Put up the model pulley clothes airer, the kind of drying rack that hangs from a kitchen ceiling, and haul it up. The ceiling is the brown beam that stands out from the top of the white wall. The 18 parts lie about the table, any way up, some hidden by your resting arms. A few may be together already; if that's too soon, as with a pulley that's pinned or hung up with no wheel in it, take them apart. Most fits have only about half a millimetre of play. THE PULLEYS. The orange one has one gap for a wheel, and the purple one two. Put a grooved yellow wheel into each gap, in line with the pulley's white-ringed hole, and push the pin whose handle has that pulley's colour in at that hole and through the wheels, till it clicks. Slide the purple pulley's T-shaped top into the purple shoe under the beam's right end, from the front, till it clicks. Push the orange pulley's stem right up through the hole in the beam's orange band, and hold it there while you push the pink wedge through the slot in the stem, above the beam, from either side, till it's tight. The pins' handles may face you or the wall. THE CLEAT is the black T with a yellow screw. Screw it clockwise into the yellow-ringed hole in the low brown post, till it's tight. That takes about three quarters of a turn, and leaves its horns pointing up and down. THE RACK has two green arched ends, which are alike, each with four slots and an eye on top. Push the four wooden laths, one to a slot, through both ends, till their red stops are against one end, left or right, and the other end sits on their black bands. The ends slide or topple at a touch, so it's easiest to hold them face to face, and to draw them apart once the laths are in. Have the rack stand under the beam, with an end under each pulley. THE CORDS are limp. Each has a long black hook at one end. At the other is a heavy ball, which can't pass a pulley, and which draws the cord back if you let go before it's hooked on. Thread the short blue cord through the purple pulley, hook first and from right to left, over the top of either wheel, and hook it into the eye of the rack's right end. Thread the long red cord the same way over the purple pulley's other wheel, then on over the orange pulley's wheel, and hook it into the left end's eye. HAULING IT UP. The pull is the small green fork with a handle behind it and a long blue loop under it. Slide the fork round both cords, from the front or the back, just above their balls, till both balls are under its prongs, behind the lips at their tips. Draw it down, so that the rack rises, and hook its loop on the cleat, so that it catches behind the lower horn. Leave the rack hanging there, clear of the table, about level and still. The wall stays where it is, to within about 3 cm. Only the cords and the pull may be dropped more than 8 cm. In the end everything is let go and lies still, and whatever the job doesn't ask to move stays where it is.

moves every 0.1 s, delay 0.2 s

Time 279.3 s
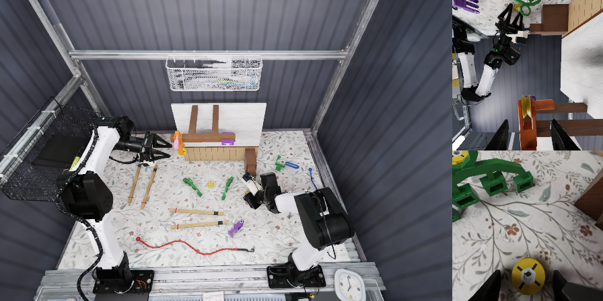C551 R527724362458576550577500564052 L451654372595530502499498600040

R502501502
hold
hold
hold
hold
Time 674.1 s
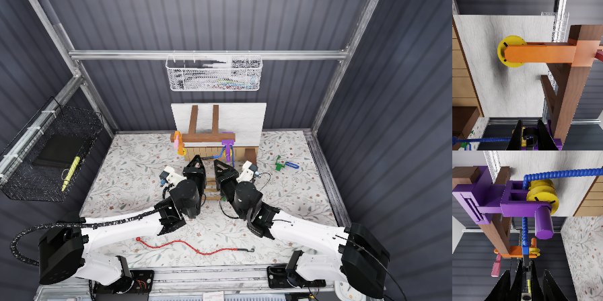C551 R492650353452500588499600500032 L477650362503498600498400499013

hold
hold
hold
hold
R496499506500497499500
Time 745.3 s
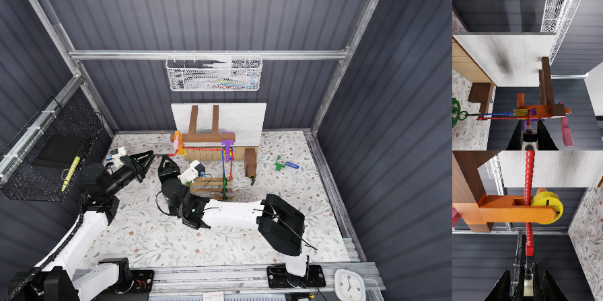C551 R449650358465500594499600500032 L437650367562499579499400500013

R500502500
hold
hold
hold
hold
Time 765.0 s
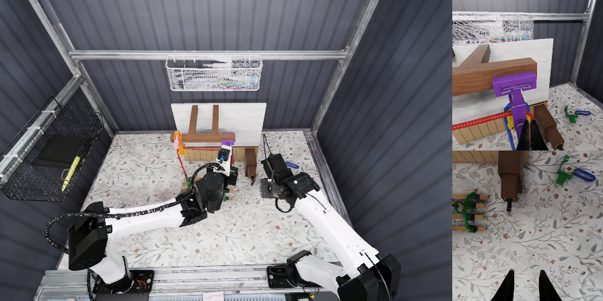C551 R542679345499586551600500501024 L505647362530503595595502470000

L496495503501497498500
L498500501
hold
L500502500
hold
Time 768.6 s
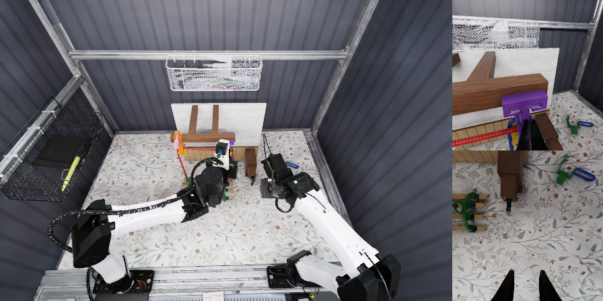C551 R542679345499586550600500501024 L504644366527500596596498473000

hold
R505504511503503499519 L500500498
R510508521505507499519 L500500495
R516516539509511498510 L500500490
R519524550511514498500 L500501484
R521531557513515497500 L500501470
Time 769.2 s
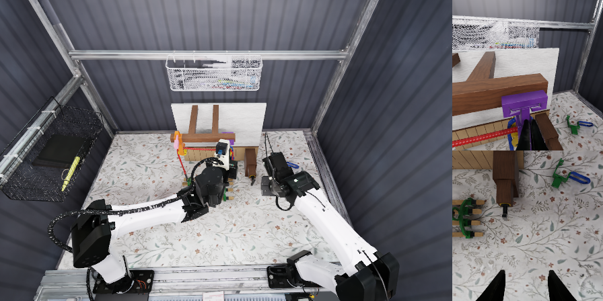C551 R545679350503584554600499495042 L505644366527500596596498473000

R520530560515515497500 L500502458
R521531560517515498500 L490497448497499502500
R522532558519516498500 L478487446494497503500
R522535556519516498500 L460479459492495505500
R521535555519516498500 L450481472489493507500
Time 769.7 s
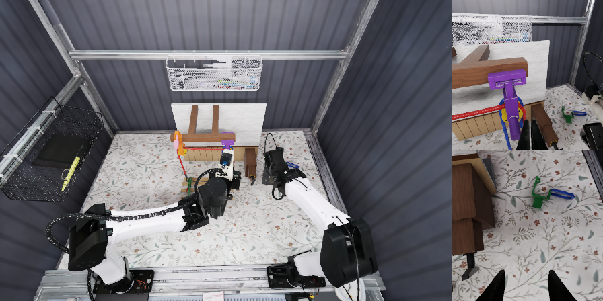C551 R555695370519578560597495475042 L506645354529503596596502471000

R520535553518514499500 L448488483487493510500
R521534550517513499500 L450494488486493512500
R518530540514509500500 L449498490485494514500
R514525533512506501500 L447500490484494516500
R509514526510503501500 L446498489484495516500
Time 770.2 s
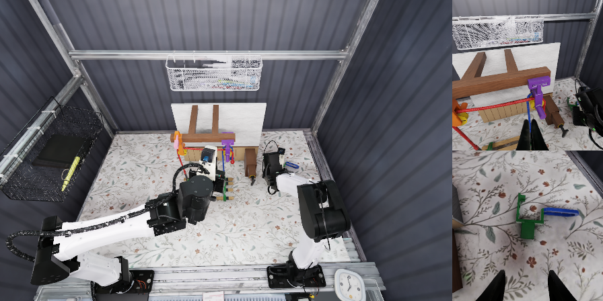C551 R563714388533569564591494459042 L490634348523516596597505476000

R506508523509501501500 L445497487483496517500
R502501517507500501500 L440498488481496518500
R500496513506500500500 L436498489480495519500
R498495508505499500500 L427513488476495517500
R498496506504499500500 L423528487472494515500
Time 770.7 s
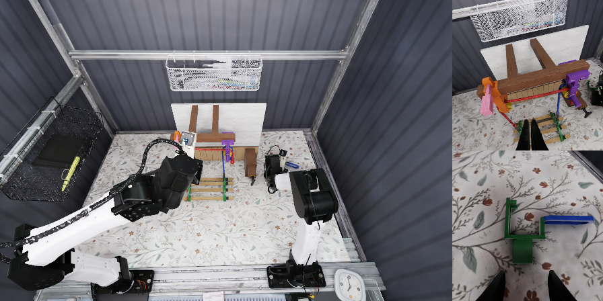C551 R566720393535566566590497456042 L474627349513534593597515481000

R498498504 L426549482468494511500
R498500502 L431556476468494505500
R499501501 L439561472470495498500
R499502500 L445566472471495495500
R499503499 L451567476472495493500
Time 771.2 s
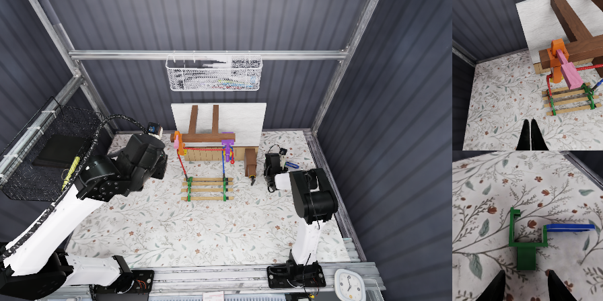C551 R566719396535563569590499456042 L442637349497564577598519488000

R499503498 L456565481473496492500
R500503497 L459564483473497492500
R500503497 L462562484474499491500
R500503497 L470554484478501492500
R500502497 L476548486480502493500
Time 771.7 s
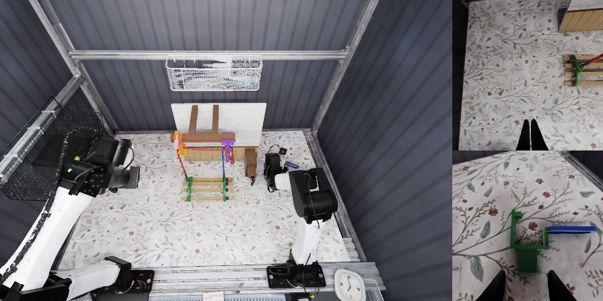C551 R566719396535563570590499456042 L419658345493585553600507501000

R500502498 L486539488484504494500
L490533489487504495500
L497522489491504497500
L502515491494504499500
L505510492496504500500
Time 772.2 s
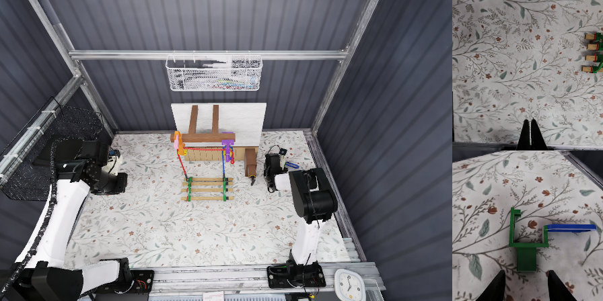C551 R566719395535563569590499456042 L407673343500594534600499505000

L505510491496503500500
L504510491496502501500
L504510491496502501500
L502507493497501501500
L502503495
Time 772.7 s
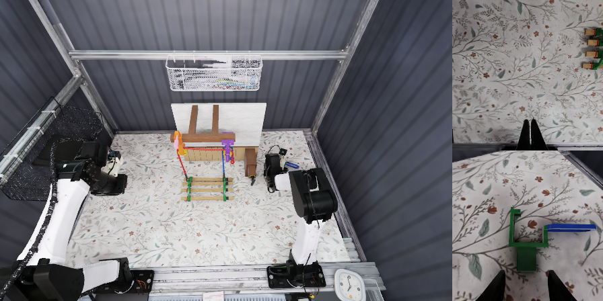C551 R566719395535563569590499456042 L408675342501595532600498503000

L501501496
L500500496
L499499497
L499499498
L499500498
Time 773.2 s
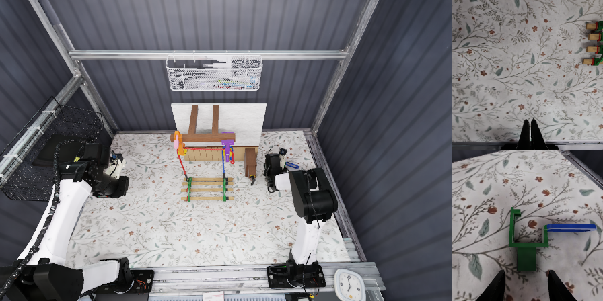C551 R566719395535563569590499456042 L408676342501595531600498502000

hold
hold
hold
hold
hold
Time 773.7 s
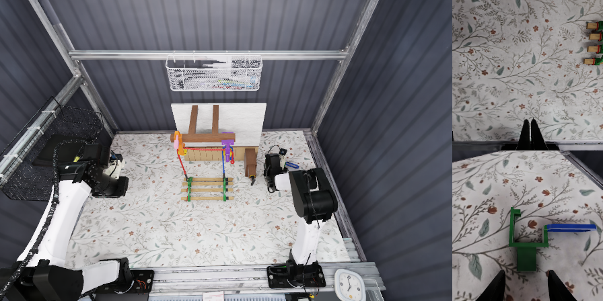C551 R566719395535563569590499456042 L408675341501595531600498502000

R500502502
R501505504500499501500
R502507507
R502508510
R502504512
R501499516504498501500
R501495518505498501500
R501497518504498501500
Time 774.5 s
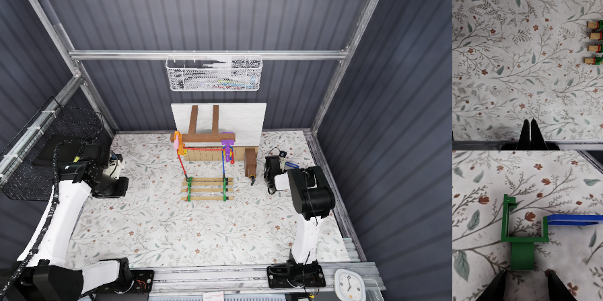C551 R567724395535566567590497456042 L408676341501595531600498502000

R501497515503499501500
R500498513
R500499512
R500499510
R500499509
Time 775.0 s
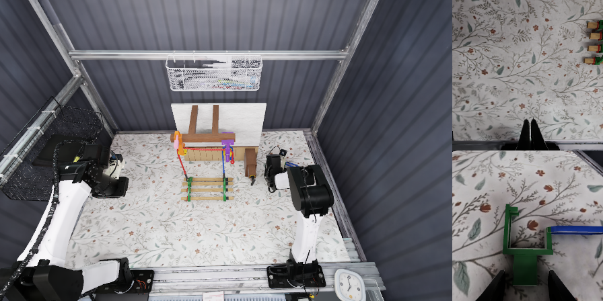C551 R568724398534564569590498456042 L408676341501595531600498502000

R500499507
R500499507
R500499507
R500499507
R500499506
R499499503
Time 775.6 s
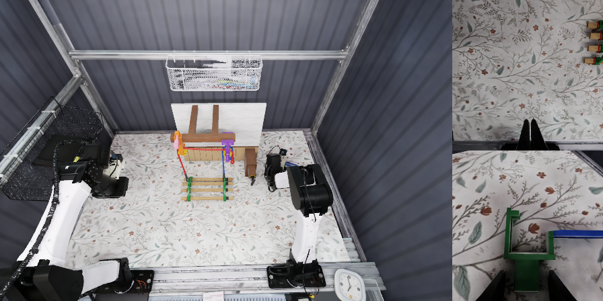C551 R568724400534563569590499457042 L408676341501595531600498502000

hold
hold
hold
R499500501500499500460
R499500501500499500460
R500500500500500500477
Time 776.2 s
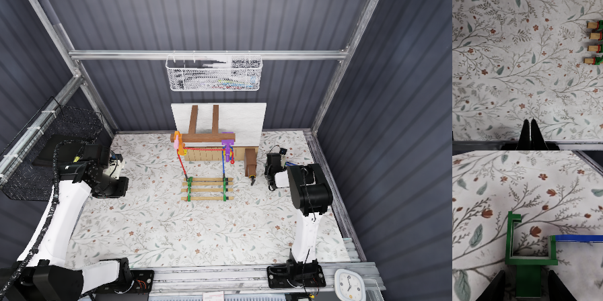C551 R568724400533563570590500457033 L408676341501595531600498502000

R501499500500500500477
R501500500500500500477
R501486500
R501472499
R495452489500498504490
R490433479502496508490
R483427465503493514490
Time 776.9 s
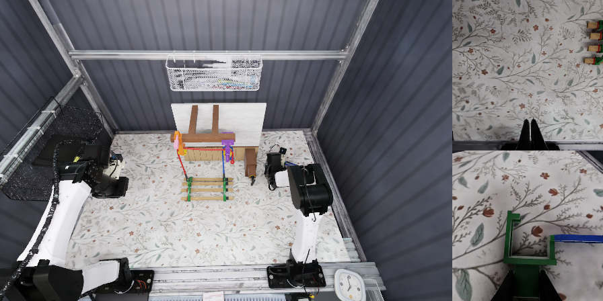C551 R568723399532566568591498459024 L408676341501595531600498502000

R478439451501491518490
R474462436496488521490
R471477429493487523490
R466477430493487526490
R461472434495486529490
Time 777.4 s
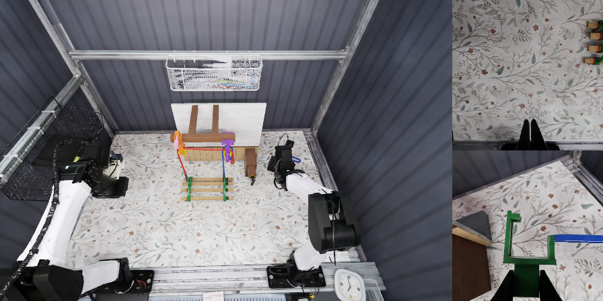C551 R560696384510565575594519470024 L408676341501595531600498502000

R454470438498486533490
R449474438498486536490
R446480441497487539490
R444482445496487541490
R442483451496486542490
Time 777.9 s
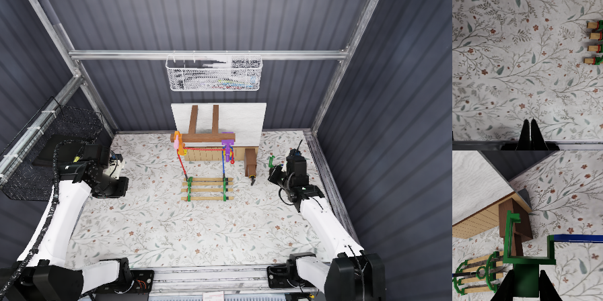C551 R548682365479561576585549484024 L408676341501595531600498502000

R442482454496486542490
R443479466499489541490
R444475476503492540490
R447470484505495540490
R452466487507497540490
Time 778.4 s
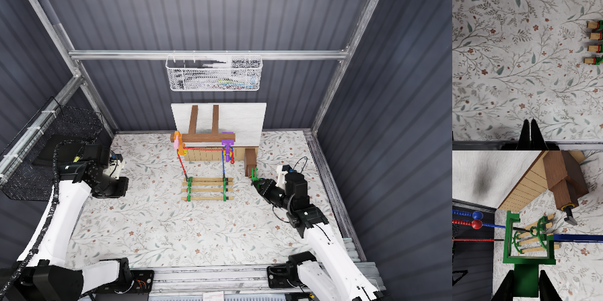C551 R525678347440543567552585492024 L408676341501595531600498502000

R461459490507498540490
R469455492507499539490
R481458503507500533490
R489462511507500526490
R497467518507501518490
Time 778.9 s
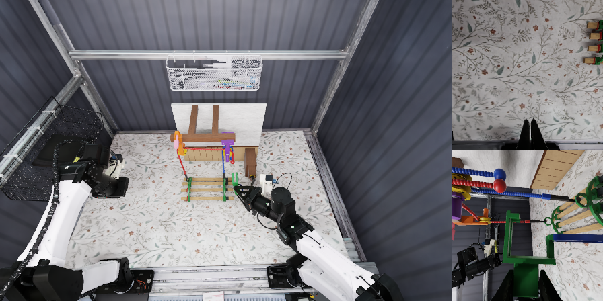C551 R508674342423516562515599493024 L408676341501595531600498502000

R500471519508501513490
R500472511509500509490
R498471504509499508490
R498469499510498507490
R499472498509499506490
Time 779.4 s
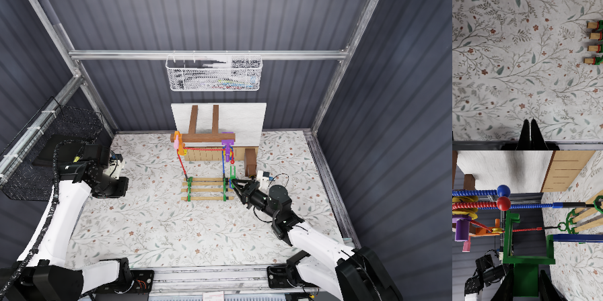C551 R507673348424509564505600491024 L408676341501595531600498502000

R499476498508499505490
R500477499507499505490
R500479498506499504490
R500484498505500503490
R501491499503500502490
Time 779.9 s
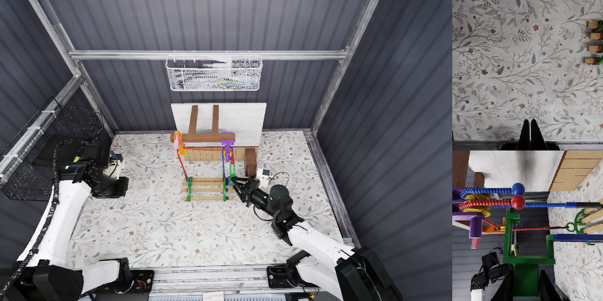C551 R507668348423503563501600496024 L408676341501595531600498502000

hold
R500503500
R500504500
R500504500
R500504500
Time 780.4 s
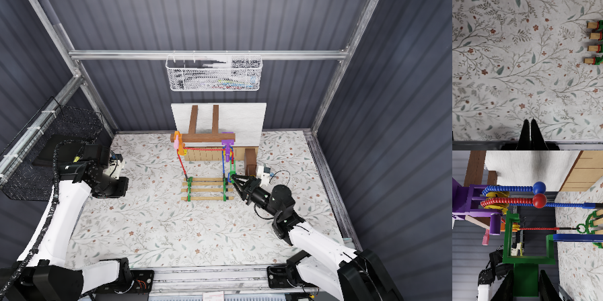C551 R507665348423499563499600500024 L408676341501595531600498502000

R500504500
R500504500
R500504500
R500504500
R500504500
R500504500
R500504501
R500504501
R500504501
R500503500
R500503500
R500502500
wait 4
R501501502
R502502505501499499490
R502502505
R501500505
R499494501504499501490
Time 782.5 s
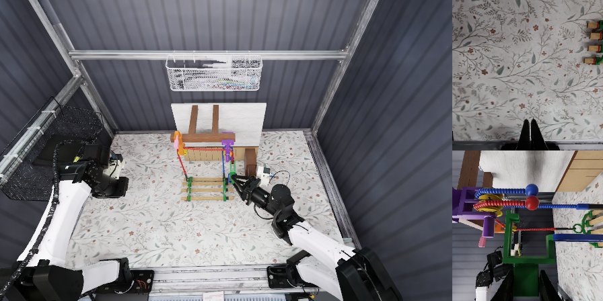C551 R508668350423503564501600497024 L408676341501595531600498502000

R498491500505499501490
R499489500506499502490
R499489500506499502490
R499489499505499501490
R500489499505499501490
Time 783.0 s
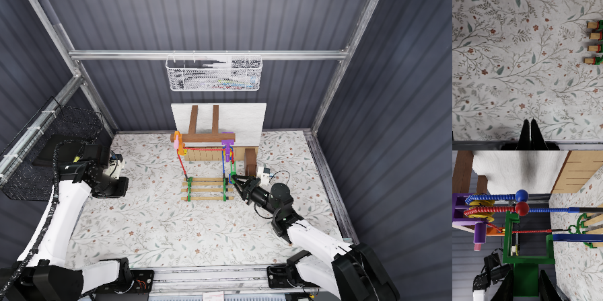C551 R507669350423503564501600496024 L408676341501595531600498502000

R500491499504499501490
R500491499504499501490
R500493499503499501490
R500495500
R500496500
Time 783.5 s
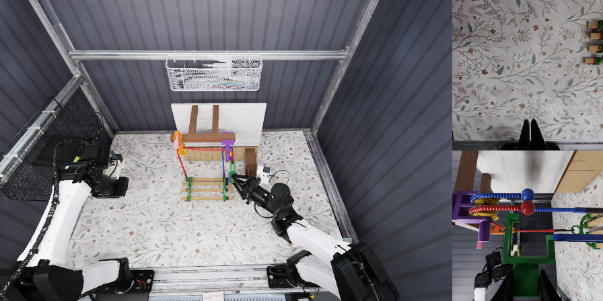C551 R507668350422501563500600499024 L408676341501595531600498502000

R500498500
R500498500
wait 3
R500500502
R500500503
R500499504
R500499505
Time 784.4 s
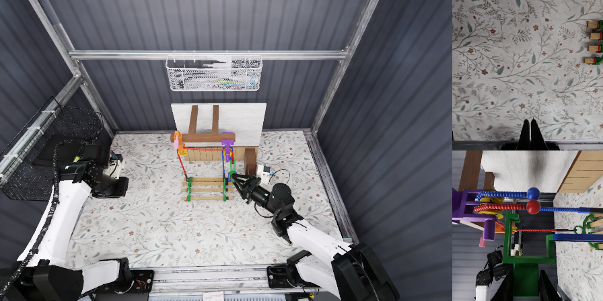C551 R507667350422500563500600500024 L408676341501595531600498502000

R500500506
R499501506
R498503506
R498505505
R499508506
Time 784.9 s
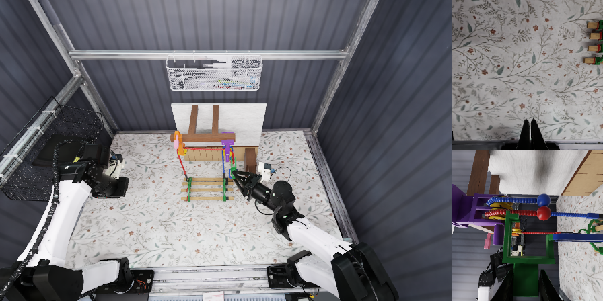C551 R508664352422497563499600503024 L408676341501595531600498502000

R499511507497500499490
R499511508
R498509509
R499505508
R499502508
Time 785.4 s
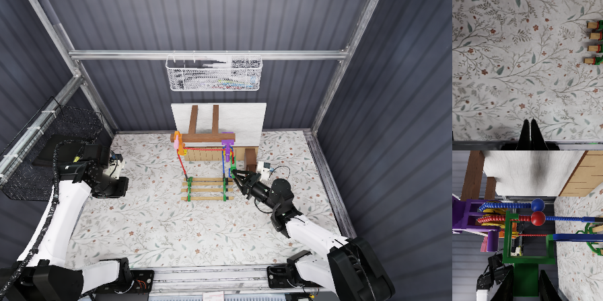C551 R508666354422500563500600500024 L408676341501595531600498502000

R499499506
R499497506
R499497505
R499499506
R499503507
